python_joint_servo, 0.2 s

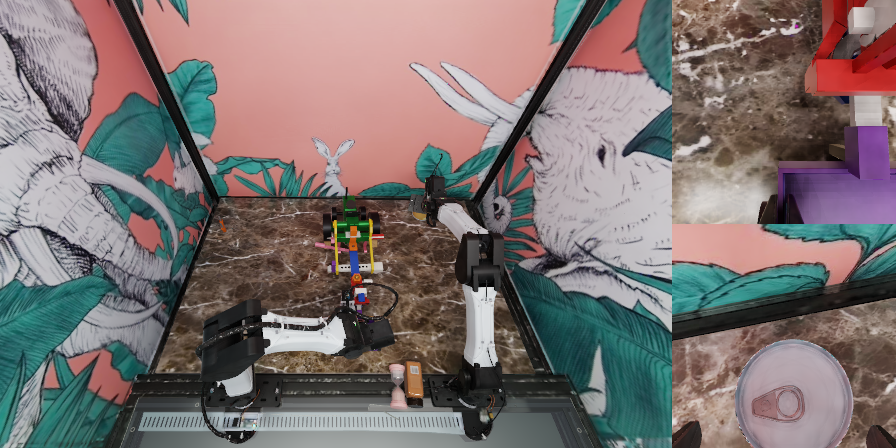R joints 3 139 117 -24 11 12, 638 -303 82, 69 -15 -71, -23 -97 -2, 90. L joints -76 96 59 -45 -30 -76, 156 25 60, 50 1 -86, 3 -100 1, 3. Camera -118 71 880, 63 -2 -77, 0 -100 2
right.servo_j([0.055, 2.421, 2.049, -0.423, 0.187, 0.204])
right.gripper.move(0.090)
left.servo_j([-1.322, 1.684, 1.034, -0.788, -0.525, -1.327])
left.gripper.move(0.003)

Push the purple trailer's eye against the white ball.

right.servo_j([0.056, 2.435, 2.056, -0.420, 0.211, 0.220])
right.gripper.move(0.091)
left.gripper.move(0.000)
